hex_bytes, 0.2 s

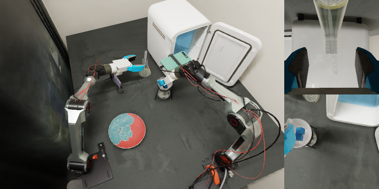R 103 789 594, -26 88 40, 83 -1 56, 18. L -38 814 772, 76 35 54, -58 -1 82, 86. Camera 962, -1 84 54, 100 2 0

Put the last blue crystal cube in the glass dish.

7E6804821800800800F7280080080080080080075F
